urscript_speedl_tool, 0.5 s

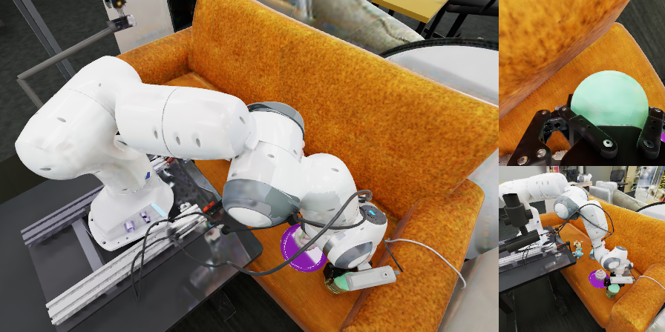R 315 980 201, 0 97 -25, -99 -4 -16, 84. Camera 1056, 0 83 56, 100 0 0

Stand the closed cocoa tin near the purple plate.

speedl(in_tool([-0.006, 0.001, 0.024, 0.00, -0.01, -0.01]), a=5)
rq_move(129)
